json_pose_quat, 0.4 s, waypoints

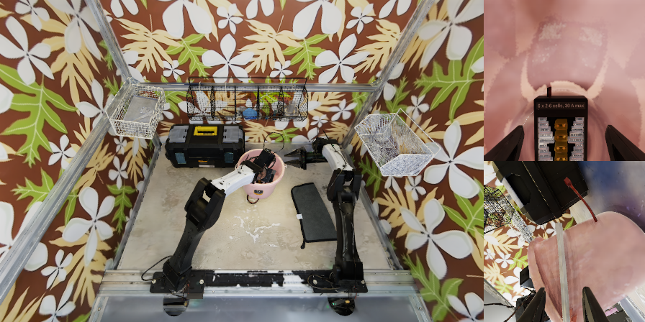R 507 -160 140, 3 98 -17, -50 -13 -86, 32. L 461 -41 89, 55 -24 -80, -40 -92 0, 78. Camera -117 66 894, 63 0 -78, 0 -100 0
{"right": {"position": [0.507, -0.160, 0.140], "rotation": [0.625, -0.737, 0.205, 0.155], "gripper": 0.032}, "left": {"position": [0.461, -0.041, 0.089], "rotation": [0.062, 0.929, -0.194, 0.309], "gripper": 0.078}}

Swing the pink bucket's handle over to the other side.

{"left": {"position": [0.449, -0.035, 0.230], "rotation": [0.049, 0.925, -0.222, 0.306], "gripper": 0.079}}
